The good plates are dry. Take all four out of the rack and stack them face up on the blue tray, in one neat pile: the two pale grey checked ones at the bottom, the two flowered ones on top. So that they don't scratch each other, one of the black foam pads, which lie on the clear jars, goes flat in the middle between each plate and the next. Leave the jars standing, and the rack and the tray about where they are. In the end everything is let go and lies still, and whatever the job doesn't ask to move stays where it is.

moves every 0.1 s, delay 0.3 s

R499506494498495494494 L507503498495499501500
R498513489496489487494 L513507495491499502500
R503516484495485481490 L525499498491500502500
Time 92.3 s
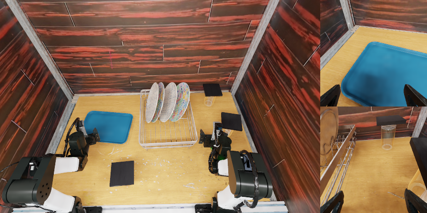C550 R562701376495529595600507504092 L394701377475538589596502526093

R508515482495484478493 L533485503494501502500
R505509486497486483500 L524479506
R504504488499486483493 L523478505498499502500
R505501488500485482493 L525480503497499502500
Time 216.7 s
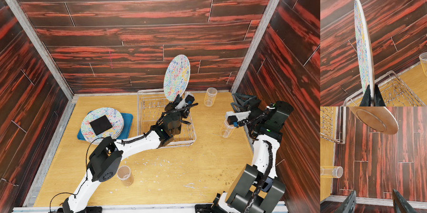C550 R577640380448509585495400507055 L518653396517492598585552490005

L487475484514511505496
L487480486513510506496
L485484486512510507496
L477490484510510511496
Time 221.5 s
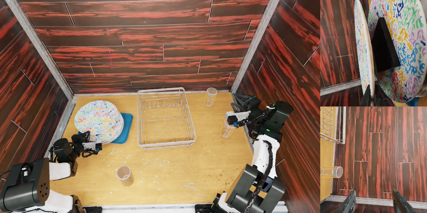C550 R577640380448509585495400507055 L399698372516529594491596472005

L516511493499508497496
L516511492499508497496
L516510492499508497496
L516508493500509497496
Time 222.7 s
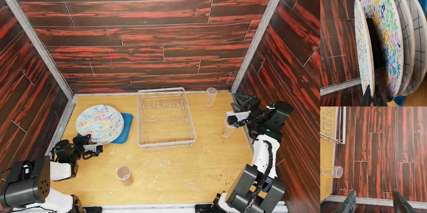C550 R577640380448509585495400507055 L399703370515534593492594467005

L511499497501506498496
L507499499500504498496
L503498500
L501498501
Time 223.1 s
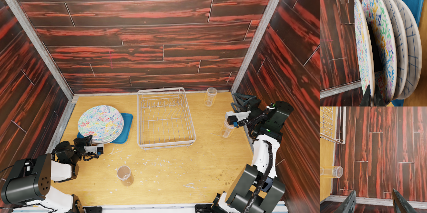C550 R577640380448509585495400507055 L401704369520533592492594468005

L499498501
L498498502
L498498502
L498498502
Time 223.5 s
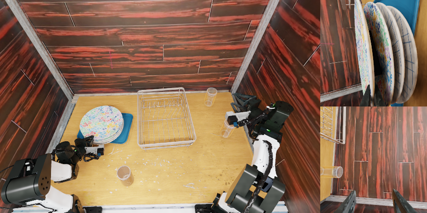C550 R577640380448509585495400507055 L403704369524532592492595468005

L498498502
L498498502
L498498502
L498498502
L498498502
L498498501
L499498501
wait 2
L500511492496500499514
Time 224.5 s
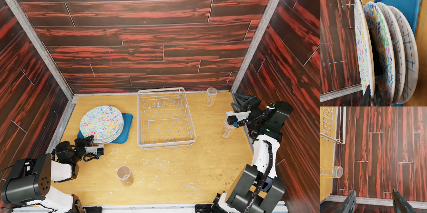C550 R577640380448509585495400507055 L403704369524533591493595468005

L501524483491500498512
L503537474486500497509
L506544470483501496500
L504543462480501495500
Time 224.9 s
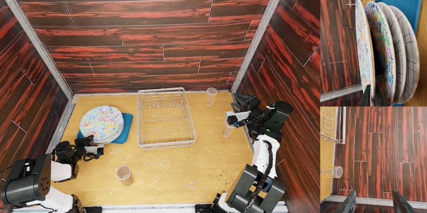C550 R577640380448509585495400507055 L403703369524532592492595469012

L502539456479502494500
L503538449477502493500
L507543444475504492500
L508542444473504490500
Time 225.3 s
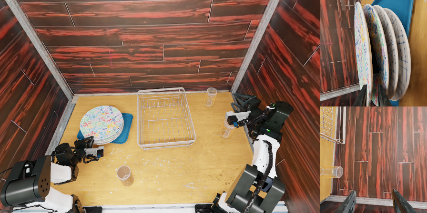C550 R577640380448509585495400507055 L402704366523533591494594468017

L507538446473504489500
L505516456479503491500
L504500465484504492500
L505483474490504495500
